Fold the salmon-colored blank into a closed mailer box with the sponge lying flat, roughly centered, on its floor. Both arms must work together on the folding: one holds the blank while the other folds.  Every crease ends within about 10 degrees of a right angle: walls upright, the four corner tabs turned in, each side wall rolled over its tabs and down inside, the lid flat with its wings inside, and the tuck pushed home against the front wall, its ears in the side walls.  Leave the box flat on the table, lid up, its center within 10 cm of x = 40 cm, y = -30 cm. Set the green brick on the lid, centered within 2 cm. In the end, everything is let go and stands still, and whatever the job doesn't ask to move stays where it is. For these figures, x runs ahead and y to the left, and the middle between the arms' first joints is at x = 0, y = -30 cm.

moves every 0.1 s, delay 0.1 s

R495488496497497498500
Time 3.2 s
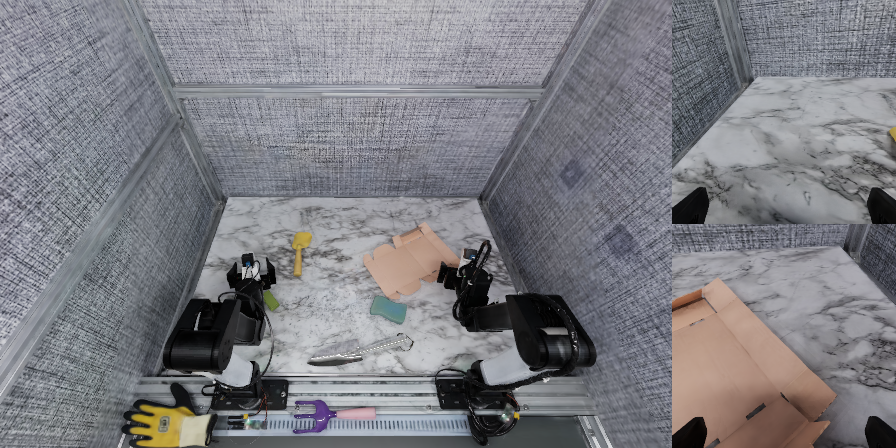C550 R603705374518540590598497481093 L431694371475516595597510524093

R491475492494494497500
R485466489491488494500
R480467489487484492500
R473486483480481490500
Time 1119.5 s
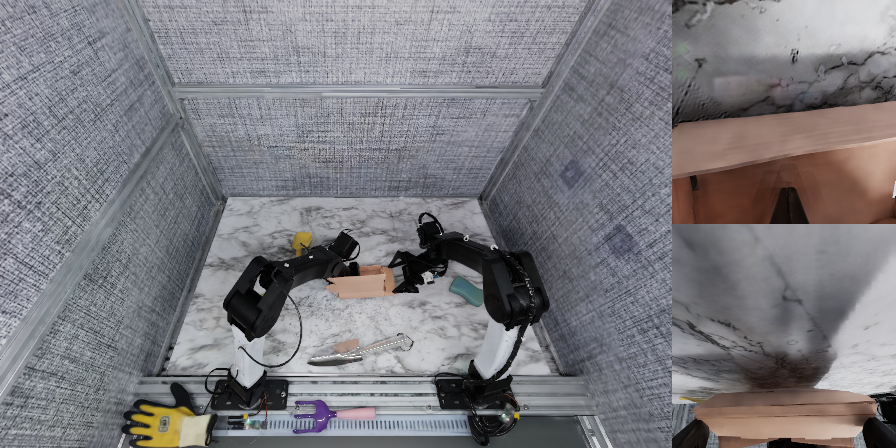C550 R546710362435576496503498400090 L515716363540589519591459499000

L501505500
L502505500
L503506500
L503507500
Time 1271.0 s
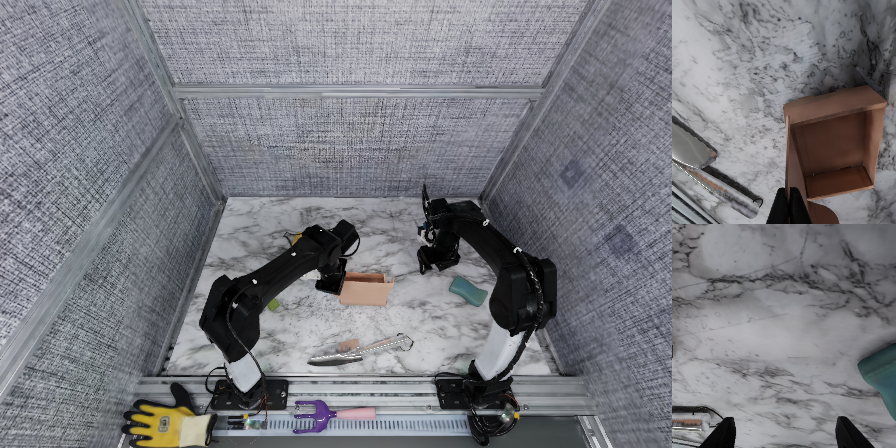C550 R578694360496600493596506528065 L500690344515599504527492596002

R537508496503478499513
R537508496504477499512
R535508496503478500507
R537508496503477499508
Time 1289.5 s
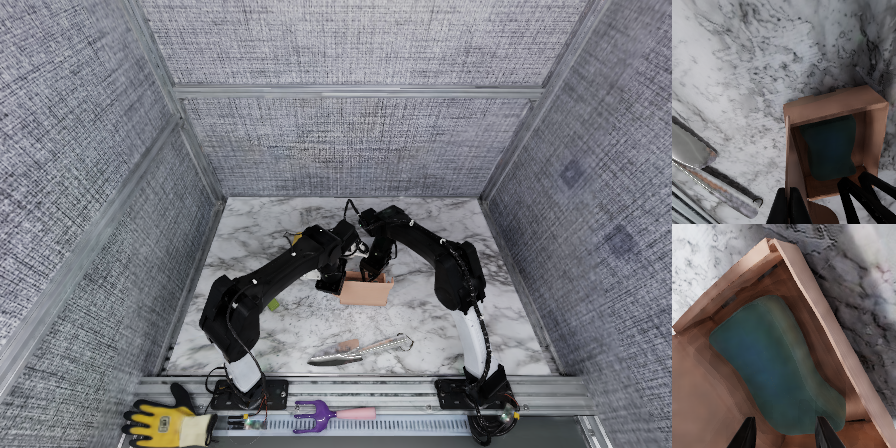C550 R526707358476592471561538570032 L500690344515599504527492596002

R498487508497529504490
R498484508498530504493
R497484509498530504490
R498485509497530504494
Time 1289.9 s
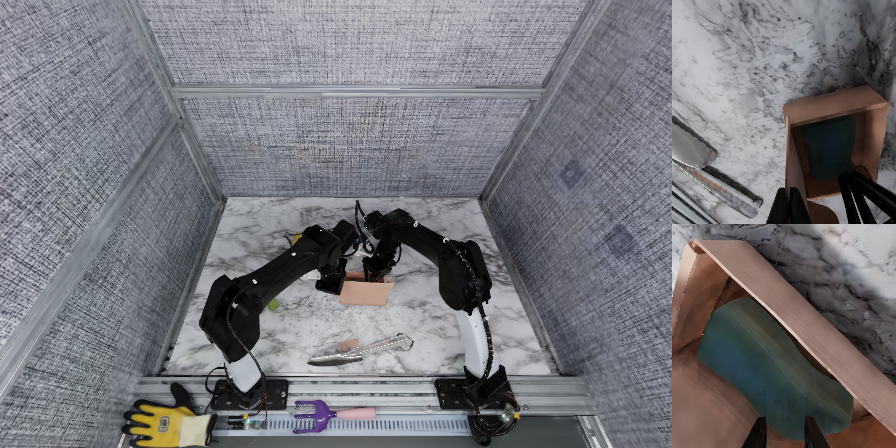C550 R528708358470591471578541547019 L500690344515599504527492596002

R498487509497530504491
R498488509497530504493
R497488509498529504493
R496487510499529505500
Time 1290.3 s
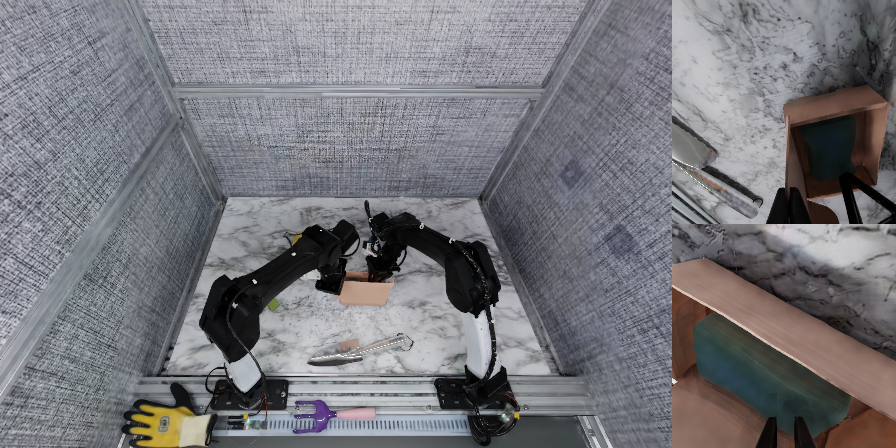C550 R529709357464589473589542520008 L500690344515599504527492596002

R496489510500524505493
R496490509502519505495
R495492509503514505500
R495492509504511505500
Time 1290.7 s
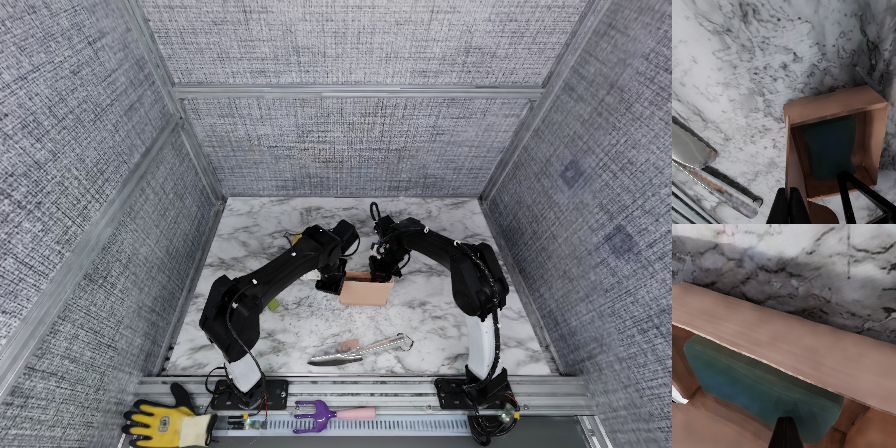C550 R529710356459588477591542500000 L500690344515599504527492596002

R495489510505507505500
R496488510505505505500
R496487510506503504500
R497487509506502504500
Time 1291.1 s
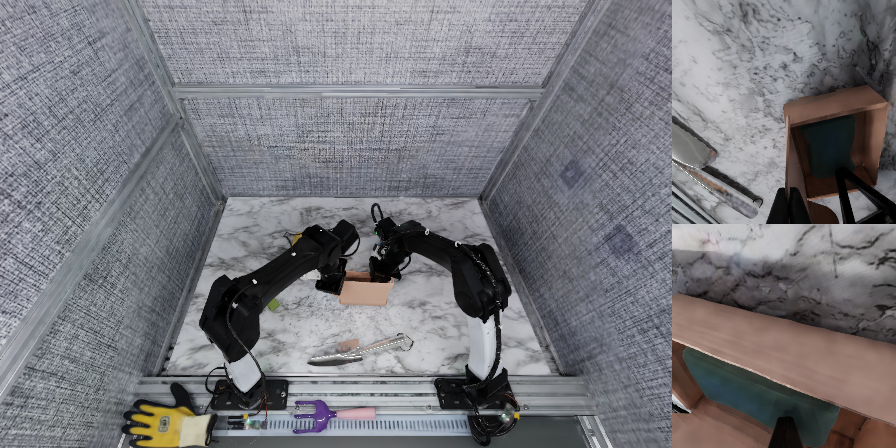C550 R529711357458588478591542494000 L500690344515599504527492596002

R497487508506501504500
R497487508506501504500
R498488507506501504500
R498492506504500503500
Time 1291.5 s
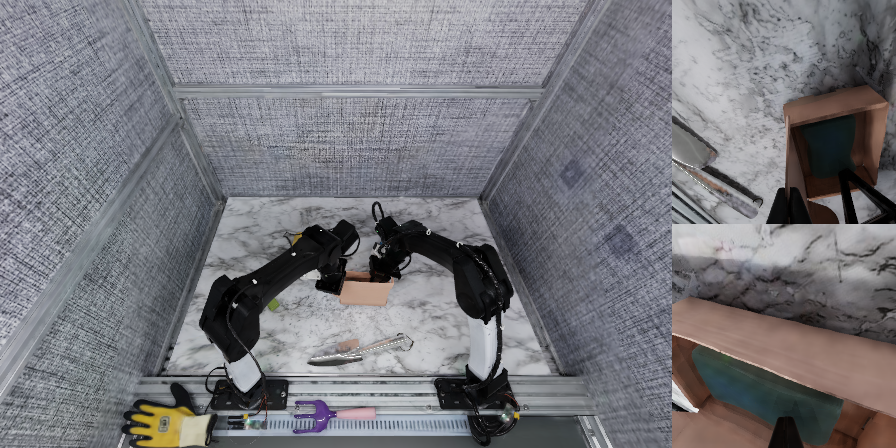C550 R528709358456588482590544495000 L500690344515599504527492596002

R499497503
hold
hold
hold
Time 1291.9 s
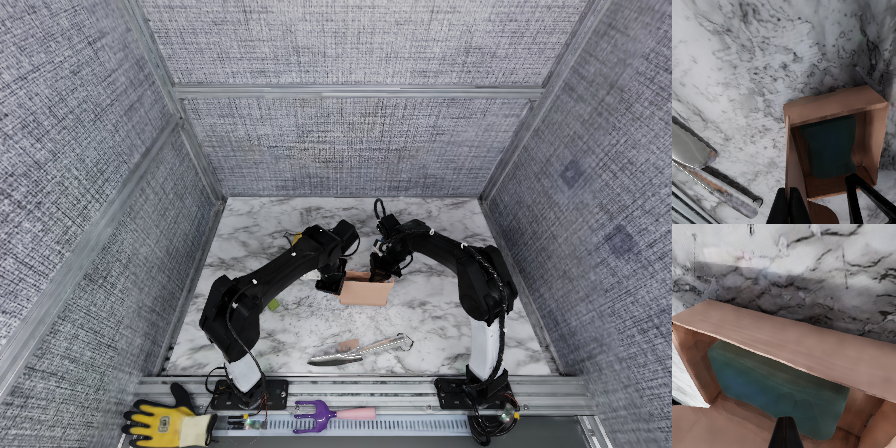C550 R528707359454587484589546495000 L500690344515599504527492596002

R500504500
R501507500
R502510500
R503513499
R503512498
R502509498
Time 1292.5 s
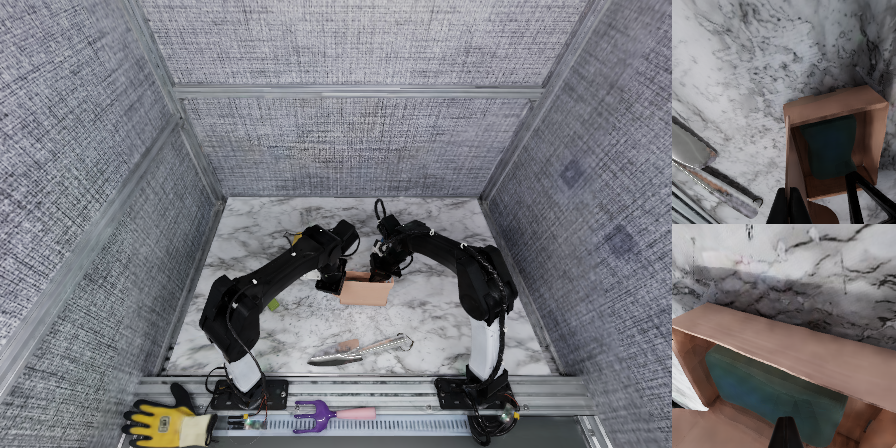C550 R528709359454587485589546496000 L500690344515599504527492596002

R501507499 L500500501499508500500
R501507498 L501500502499515500500
R501507498 L502500504498522500505
R501507498 L502501504497525500505
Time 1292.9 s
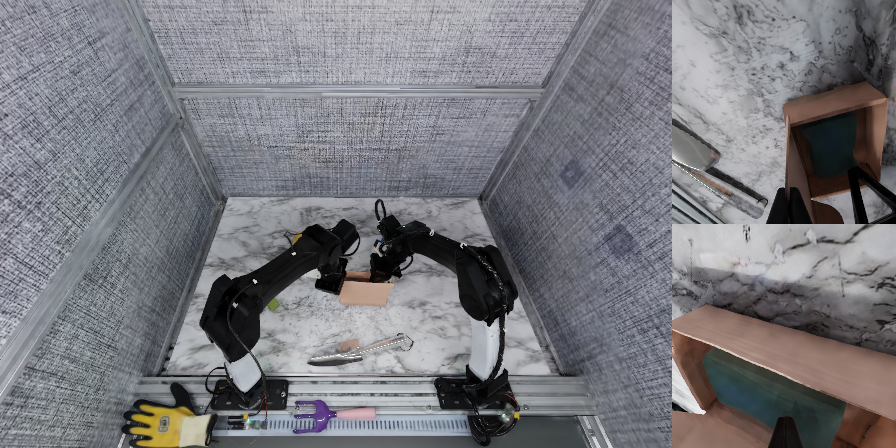C550 R528709359454587485588546496000 L501690345515599504536491593003

R501507498 L501502503497527500505
R501507498 L500503501496528501500
R501506498 L500502500496529501500
R501505498 L500503500496529500500
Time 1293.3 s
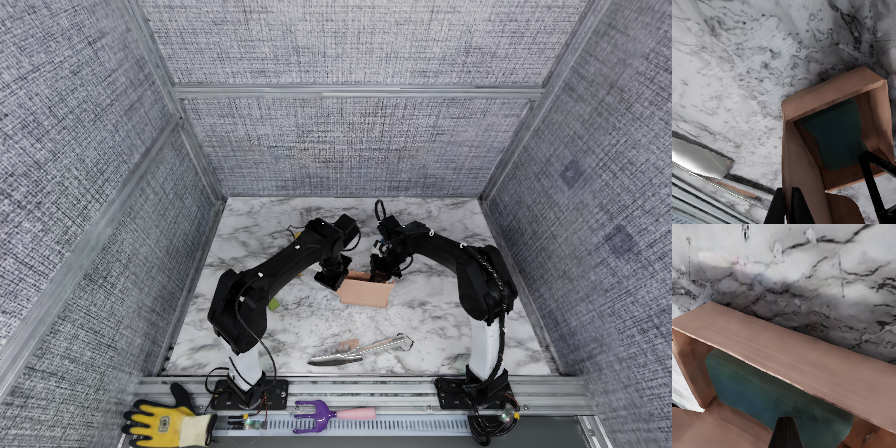C550 R528710359454587484589546496000 L502690347516599498558492581005

R501503499 L500503499496529500500
L500503498496529500500
L500503499497529500500
L500503499497529500500
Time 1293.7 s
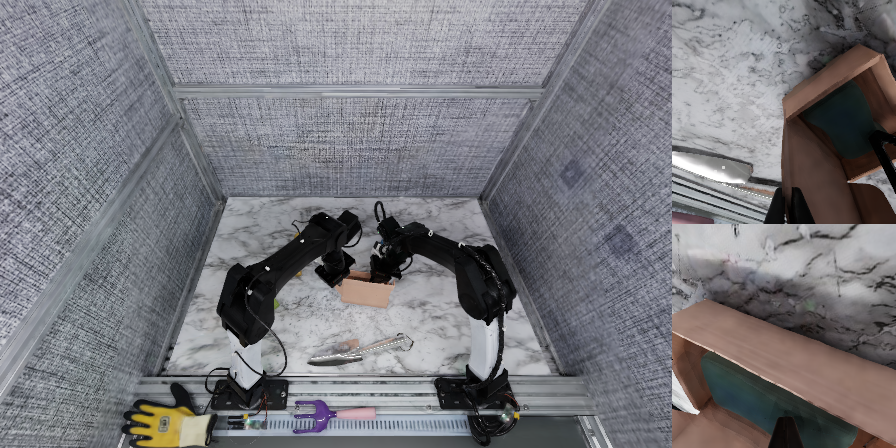C550 R528710359454587484589546496000 L503690348515599493578493562005

L500503499497529500500
L500503499497529499500
L500503498497529499500
L500503498497529499500
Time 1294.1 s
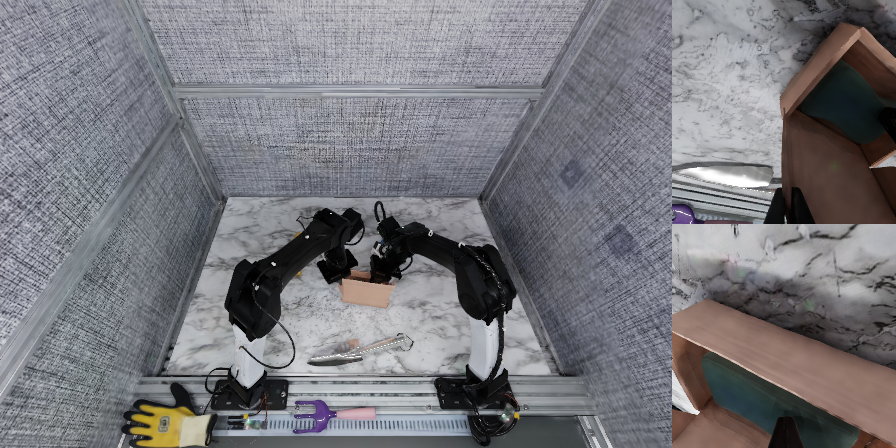C550 R528710359454587484589546496000 L504690348513599489592492539005

L501503498497528499500
L501504498497528499500
L501504497497529499500
L501504497497529499500
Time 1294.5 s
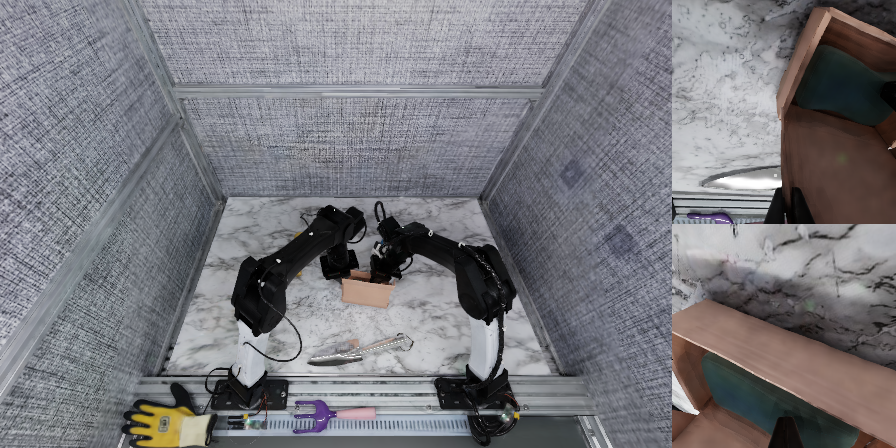C550 R528710359454587484589546496000 L505690349511598486599491514005

L500504496497522500500
L499504496497514500500
L498504496497508501500
L498504496497504501500
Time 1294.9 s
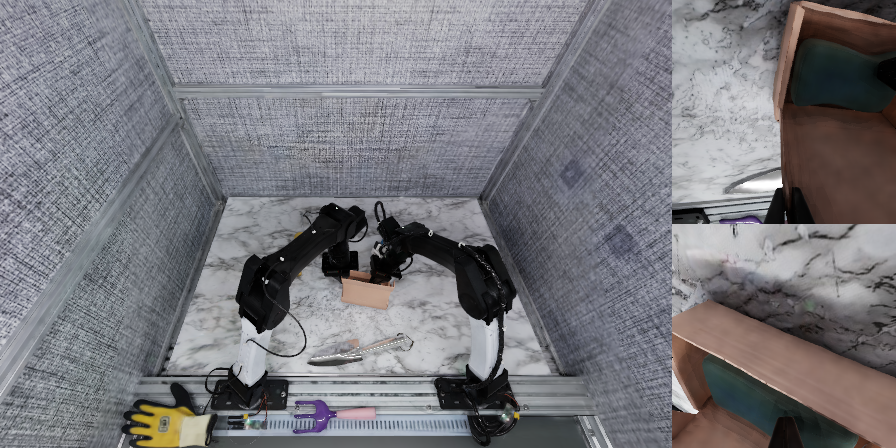C550 R528710359454587484589546496000 L505690349510598484599489498005

L499504496497503501500
L499504497497502501500
L499504497497501501500
L499503498
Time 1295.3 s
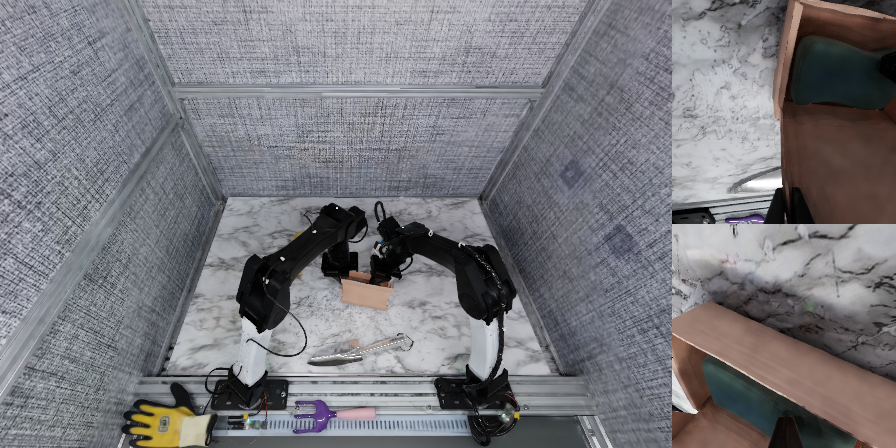C550 R528710359454587484589546496000 L504690348509598482599490496005

hold
hold
hold
hold
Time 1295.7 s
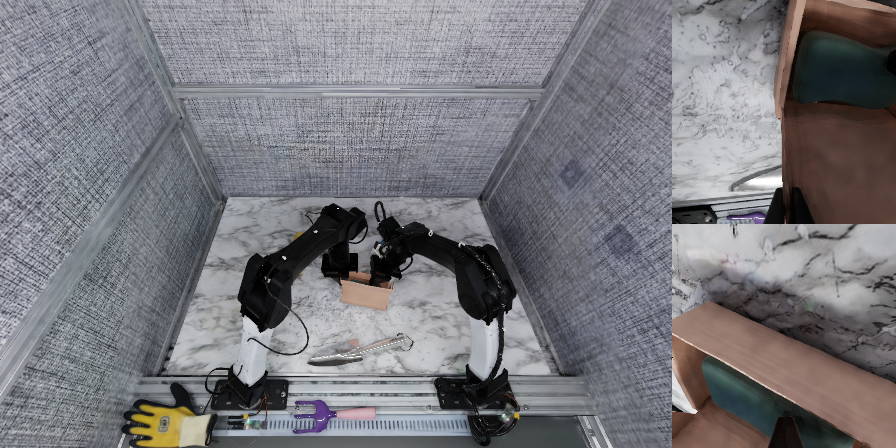C550 R528710359454587484589546496000 L504691348509598481599490496005

hold
R500499496
R500499492
R500498490
R500494490
R502495492
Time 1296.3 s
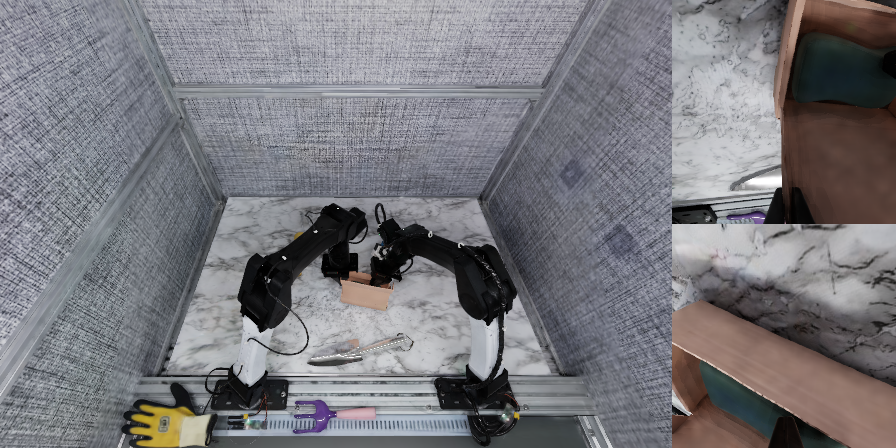C550 R529712358453587484588547496000 L504691348509598481599490496005

R501497493
R501499495
R501500495
R501500495
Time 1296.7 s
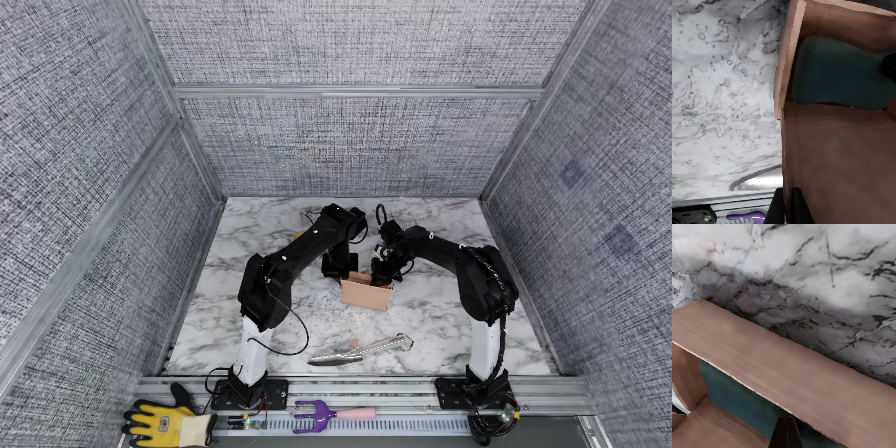C550 R529712357453587484588547496000 L504691348509598481599490496005

R501500495
R501500494
R501499495
R501499495
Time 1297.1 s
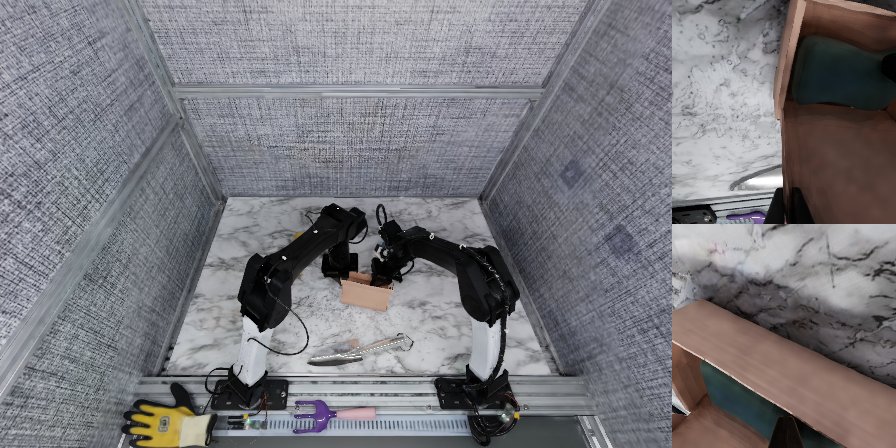C550 R529712357452587485588548496000 L504691348509598481599490496005

R501500495
R501500495
R501500496
R502500498
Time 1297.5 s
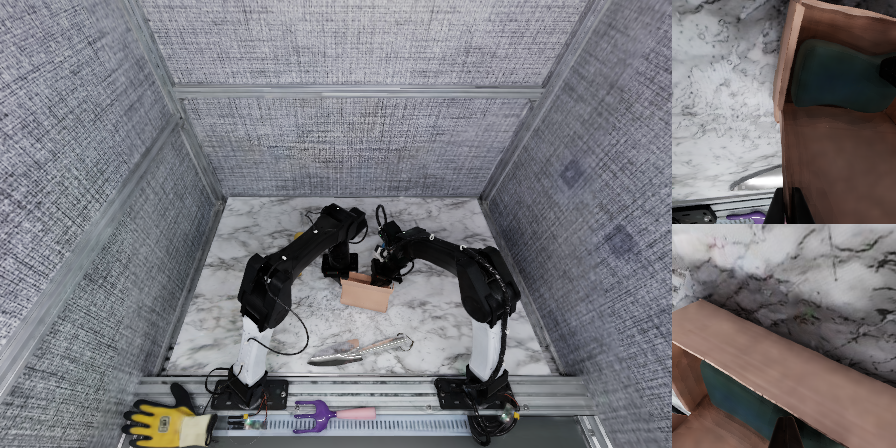C550 R529712356453587485588547496000 L504691348509598481599490496005

R502500499
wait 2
R501501500
R501502500
R501503500
R501504500
R501504500
R501503500
R501503500
R501503500
R501503500
R500503500
R500503500
R501503500
R501503499
R501503499
R501503499
R501503499
R501503499
R501503499 L501500500500504500500
R501503499 L501500500500508500500
R501503499 L501500500500511500500
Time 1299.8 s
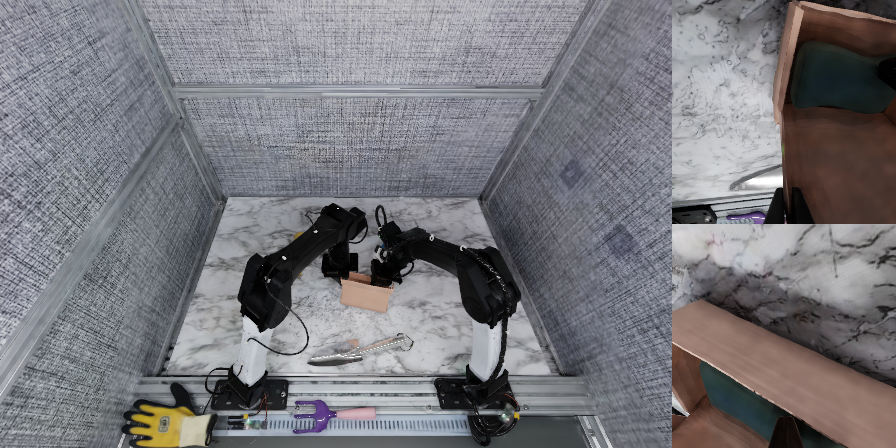C550 R529712356453587485588547496000 L505690348509598482599490494005

R501503499 L500502499499512501500
R501503499 L499504498498513501500
R501503499 L499506497498514502500
R501503499 L499508496497511503500
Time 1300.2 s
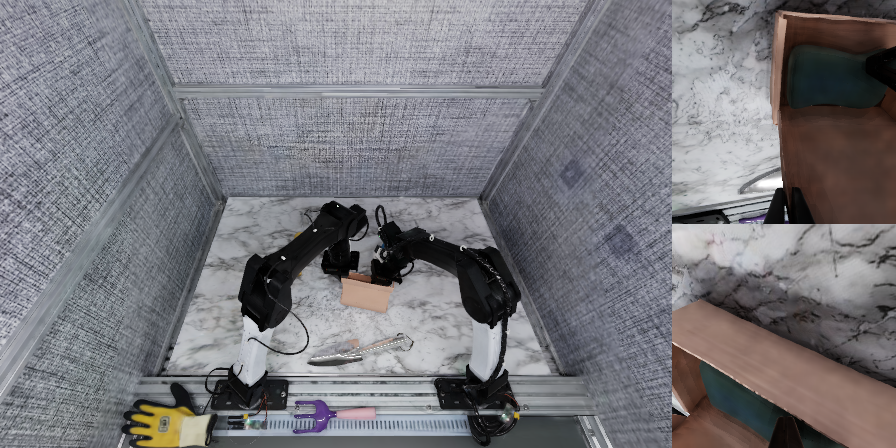C550 R529712356453587485588547496000 L505689349509598483598488484005

R501503499 L499508496497508503500
R501503499 L499508496497505503500
R501503499 L498508496497504503500
R501503499 L498508496497503503500
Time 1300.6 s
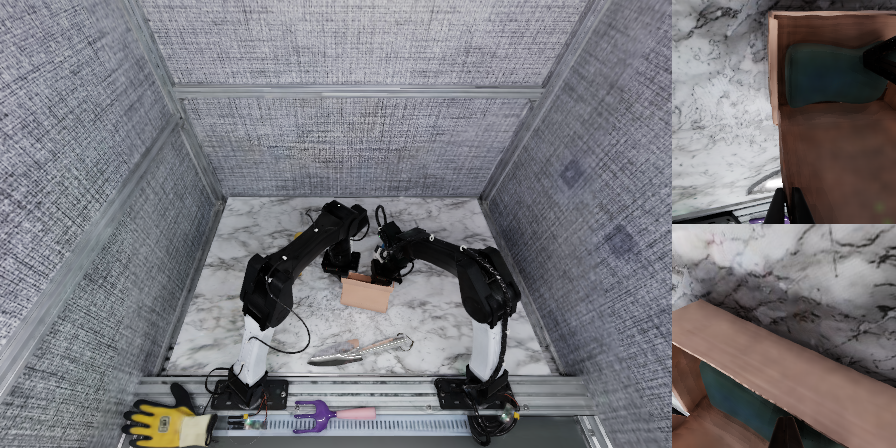C550 R529712356453587485588547496000 L505689349508598482597488479005

R501503499 L498508496497502503500
R501503499 L498507496497502503500
R501503499 L498505497498501502500
R501503499 L498502498
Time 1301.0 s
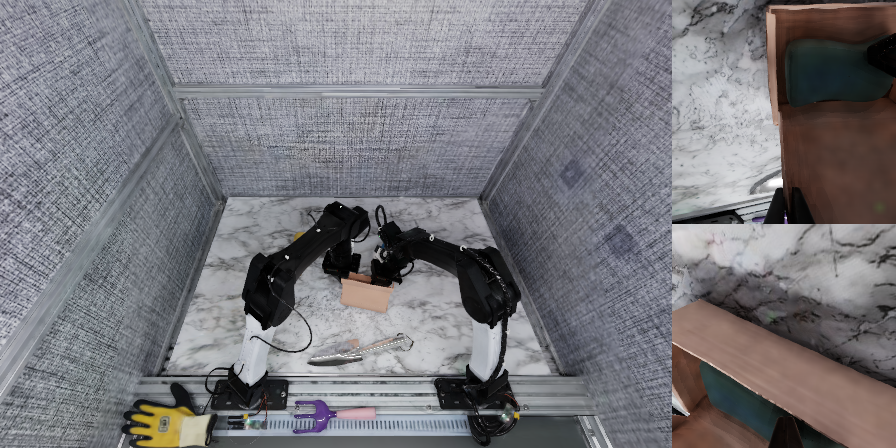C550 R529712356453587485588547496000 L505690348506598480597489477005

R501502499
R501503499
R501502499
R501502499
R500502500
R500502500 L499500499500500502500
R500502500 L499500499500500504500
R500502500 L499500499501499505500
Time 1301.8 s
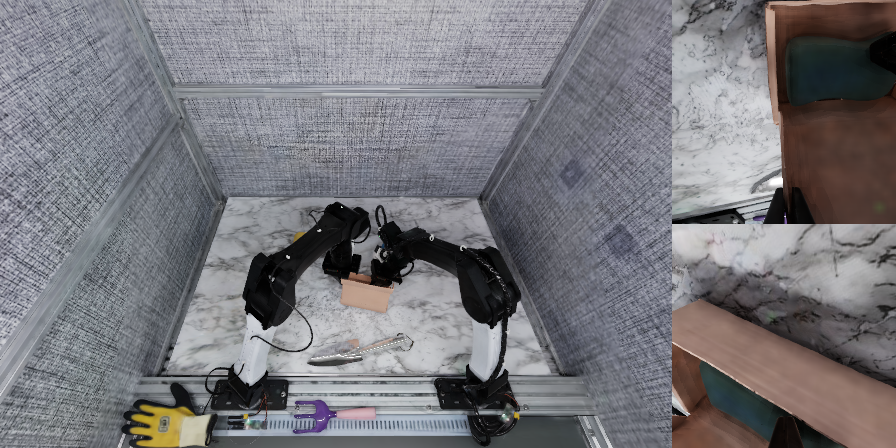C550 R529712356453587485588547496000 L505690348505598479597490477005

R500502500 L500500501502499506500
R500502500 L500500503502499504500
R500502500 L500500504502498502500
R500502500 L501499504
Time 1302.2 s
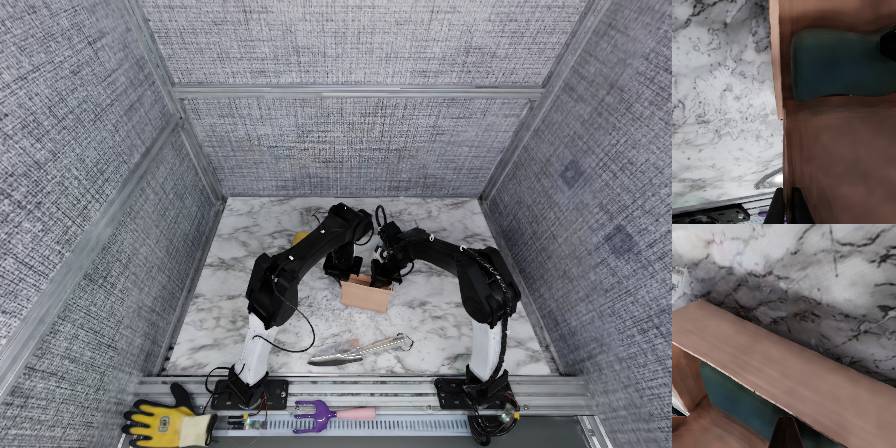C550 R529712356453587485588547496000 L505691347501598479597494475005

R500502500 L501500504
R500502500 L501500504
L501500503
R500502500 L501499503
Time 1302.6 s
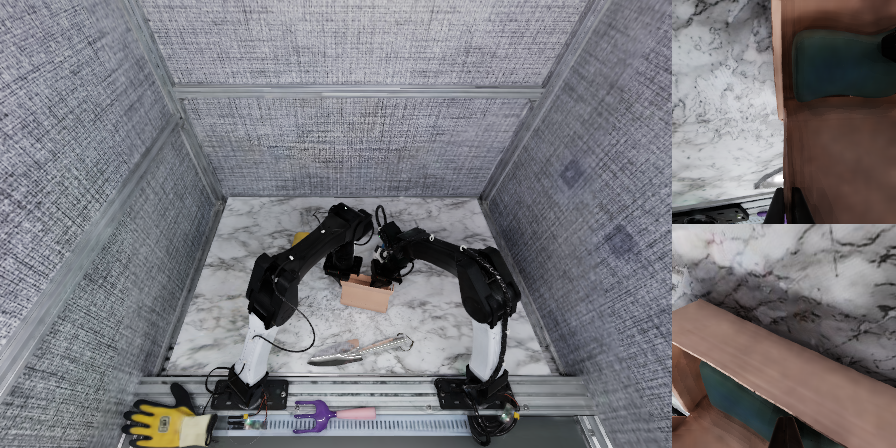C550 R529712356453587485588547496000 L505691347501598480597495477005

L501499503
L501500503
hold
hold
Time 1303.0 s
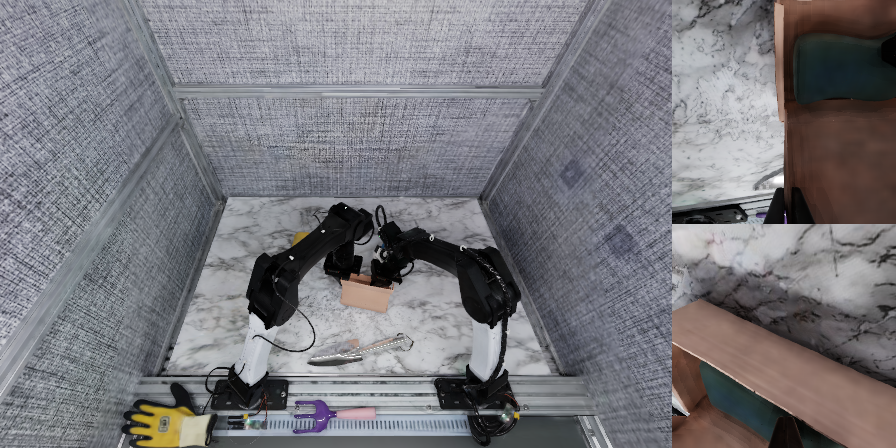C550 R529712356453587485588547496000 L505691348501598481597495477005

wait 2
R500491500
R500480500
R504469503501502504500
R507459507504505510500
R507453512508507518500
R507445514512509526500
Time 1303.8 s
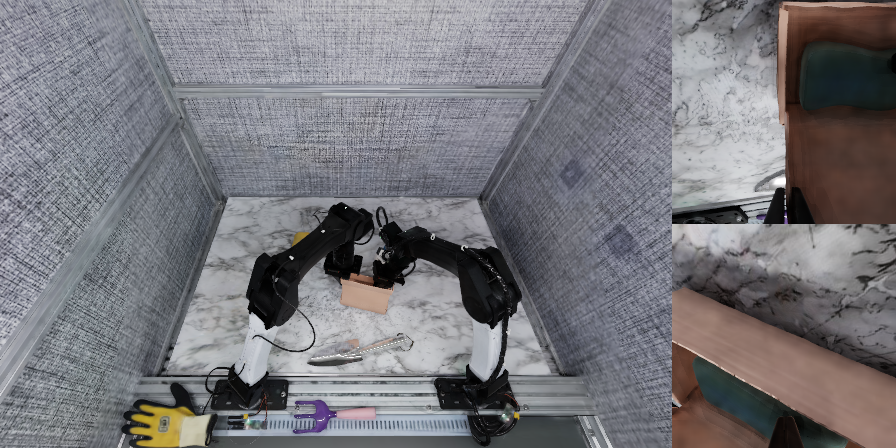C550 R533711353454587481589545490000 L505691348500598481597495477005

R503441516515510531500
R498440517518510534500
R496440518518510535500
R496439519519510536500
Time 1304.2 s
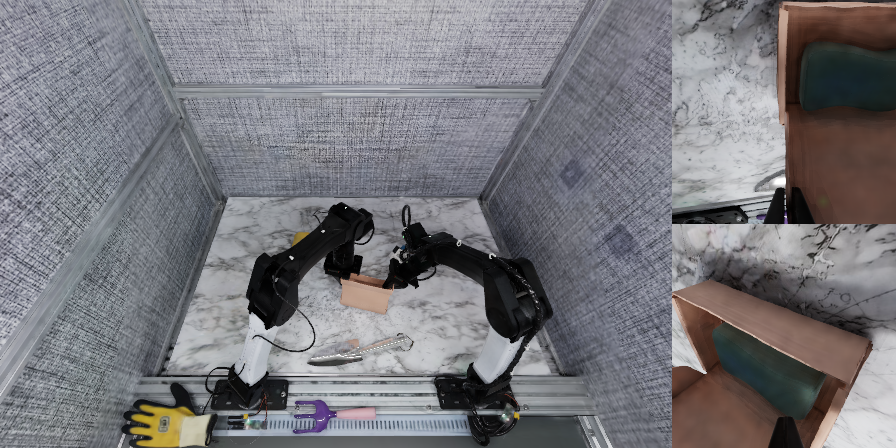C550 R539704352436577493576562482000 L505691348500598481597495477005

R496436519520510536500
R496434516521509536500
R494433510521507532500
R492433505520505528500
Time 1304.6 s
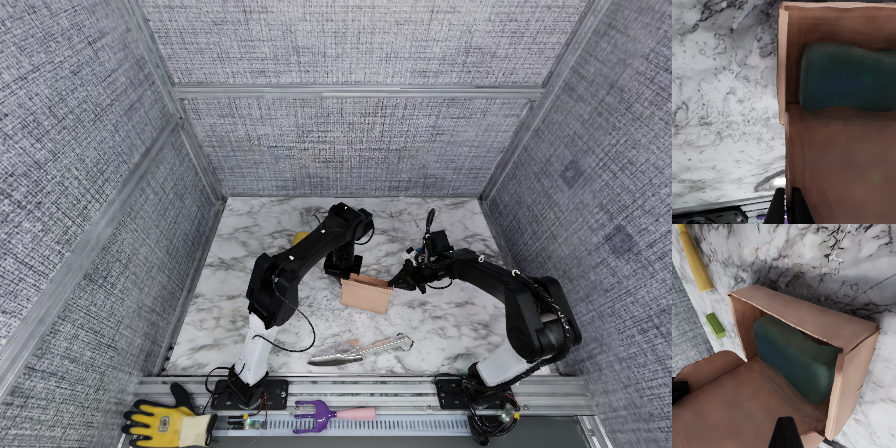C550 R542698352420560508557579477000 L505691348500598481597495477005

R490439504518502521500
R491447504517499516500
R492455505515498512500
R492461501513498510500
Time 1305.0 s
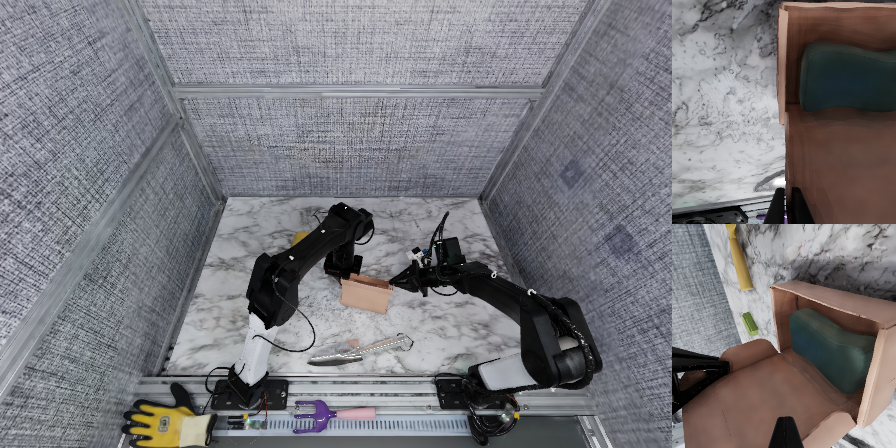C550 R541692350415551514548585479000 L505691348500598481597495477005

R493462499513498509500
R494462502513498509500
R493462505514497509500
R493464507513497508500
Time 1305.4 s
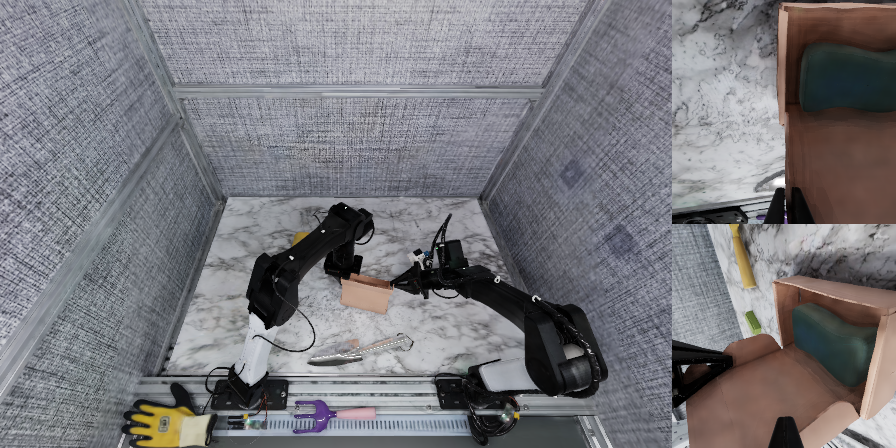C550 R541691349415550515547586478000 L505691348500598481597495477005

R493465506513497508500
R493465506513497508500
R493465506513497508500
R493468506512497508500
R495476506510497506500
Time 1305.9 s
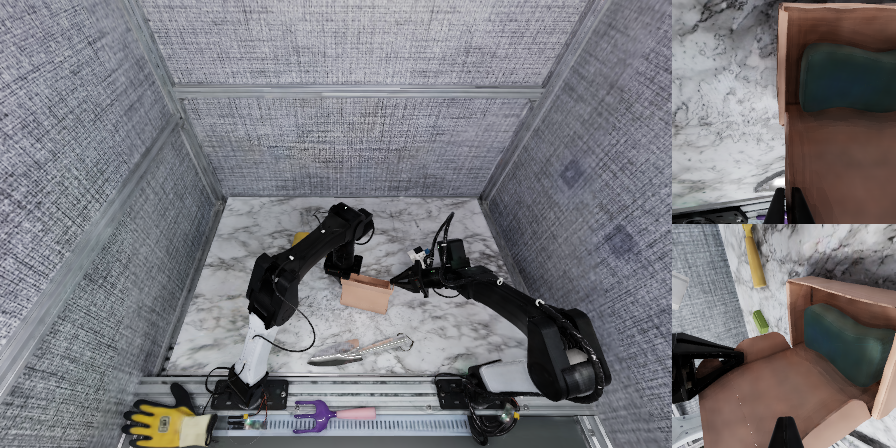C550 R540686349413545517543589484000 L505691348500598481597495477005

R496485505506498503500
R498491505504499501500
R499495504
R500499502
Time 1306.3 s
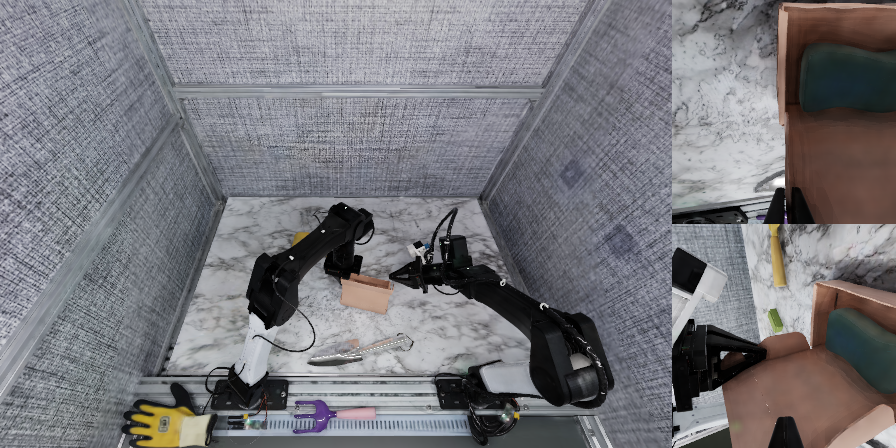C550 R539682350411542518540591490000 L505691348500598481597495477005

hold
hold
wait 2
R499501497500502500500
R498501495
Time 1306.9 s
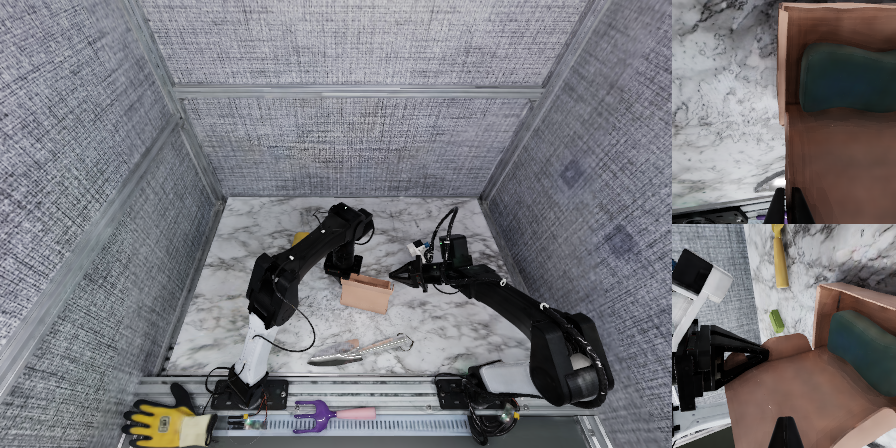C550 R539682350411541518540591491000 L505691348500598481597495477005

R497501493499504500500
R498505492498506499500
R500509494497506498500 L500499500500500500511
R502509498496505498500 L499499500500500500511
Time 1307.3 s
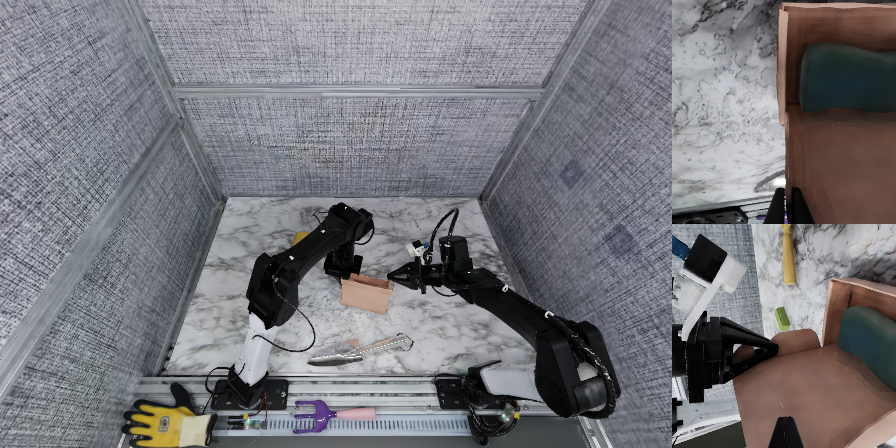C550 R537680347410540519539592493000 L505691348500598481597495477010

R503509501497505498500 L499499500500500500517
R504510501497504498500 L499499500500500500511
R503510501497504498500 L500487504505500498506
R503510500497503498500 L501475508510499496500
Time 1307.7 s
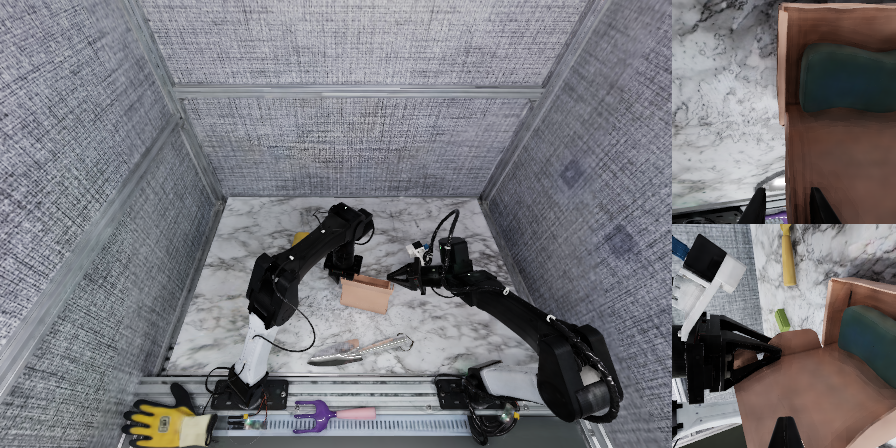C550 R537680348411540520539592491000 L505691348500598481597495477026

R503508500497503499500 L501460509515499494500
R502505500 L502446509521499493500
R501503500 L502452508518498493500
L501453504517498494500
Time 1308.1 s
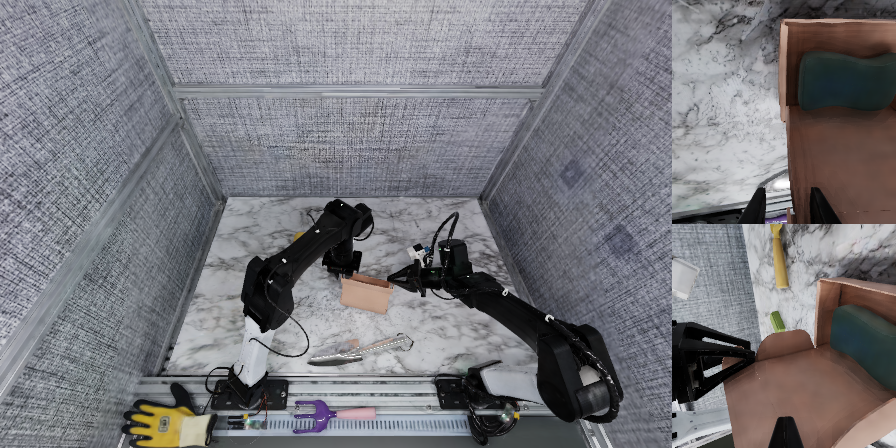C550 R538682348412542521540591488000 L505681350505600493597494477026

L500460502515498496500
L500463502514498497500
L494468498512498496500
L489473497511498495500
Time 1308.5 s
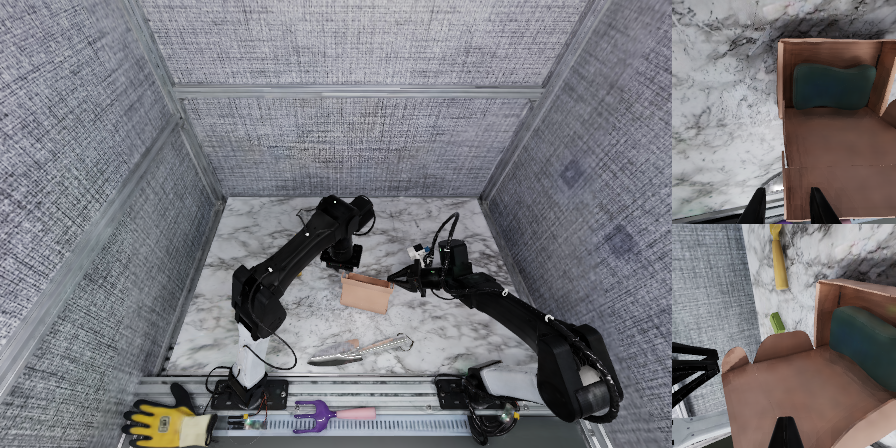C550 R538682348412542522540591488000 L505673349508600504597494476026

L485480495509498495500
L488485498508498496500
L493488502507499496500
L494490505507498496500
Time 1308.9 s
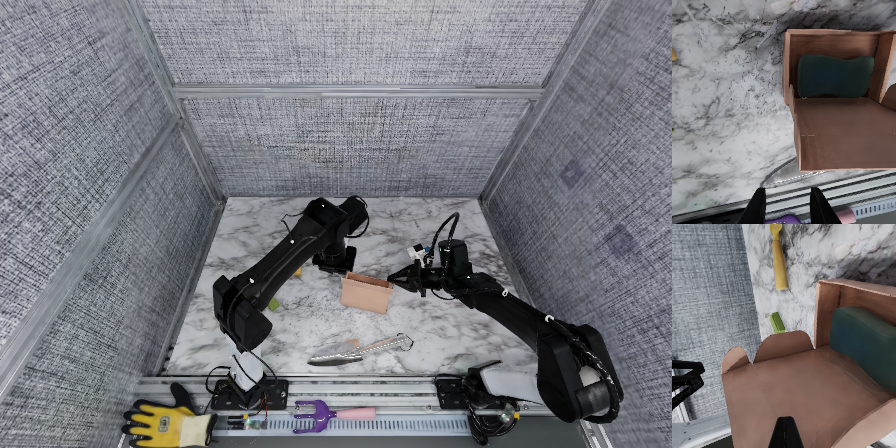C550 R538682348412542522540591488000 L500669345509599507597493476026

L493491505507498496500
L492489504507498495500
L493488505508499495500
L496489506507499496500
